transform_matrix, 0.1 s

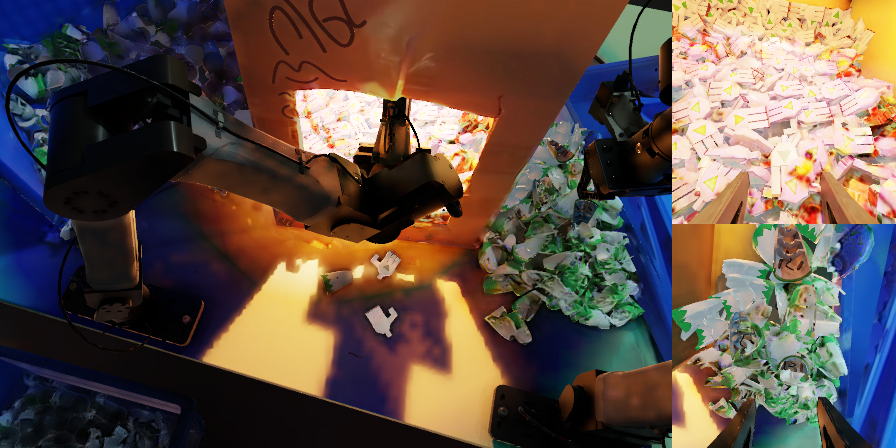R 295 -279 143, 12 7 -99, 37 -93 -3, 45. L 312 -5 109, 90 1 -43, 8 -99 14, 51. Camera -113 -30 717, 41 12 -90, 27 -96 0
right matrix: 0.920 0.375 0.116 0.295 0.368 -0.927 0.075 -0.279 0.135 -0.026 -0.990 0.143; gripper: 0.045
left matrix: 0.419 0.080 0.904 0.312 0.162 -0.987 0.013 -0.005 0.893 0.141 -0.426 0.109; gripper: 0.051

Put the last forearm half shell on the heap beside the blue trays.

right matrix: 0.901 0.417 0.118 0.283 0.411 -0.909 0.074 -0.278 0.138 -0.018 -0.990 0.144
left matrix: 0.407 0.070 0.911 0.294 0.207 -0.978 -0.018 -0.010 0.890 0.196 -0.412 0.146
